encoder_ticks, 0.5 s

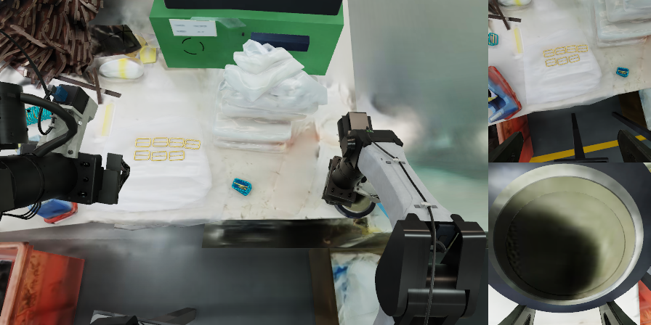R joints 7 124 92 -61 -1 106, 395 -176 15, -4 1 -100, -99 16 4, 61. L joints 12 76 99 -85 7 11, 271 267 309, 48 -2 -88, -2 -100 1, 92. Camera 133 12 743, 39 6 -92, 15 -99 0
2130,3458,3099,1359,2036,3258,61,2189,2918,3175,1082,2128,2178,92

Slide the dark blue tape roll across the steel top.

2124,3437,3082,1369,2047,3251,60,2188,2918,3175,1082,2128,2178,92
